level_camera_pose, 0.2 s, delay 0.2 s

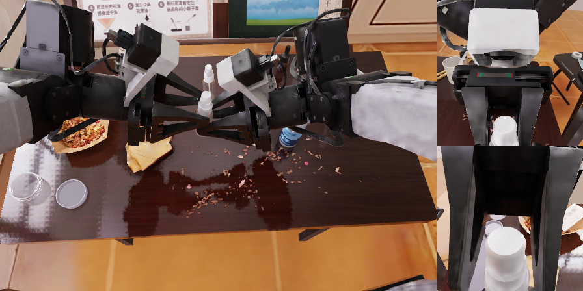R -14 394 224, -97 23 -8, -8 2 100, 25. L -21 358 222, 97 22 1, 3 -7 -100, 36. Camera 551, 1 91 42, 100 -2 0
R497598306403523492492502600025 L495589306597522501503493400036

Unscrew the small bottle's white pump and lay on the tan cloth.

R497599306403523492492503600014 L495588306597522502503498400030
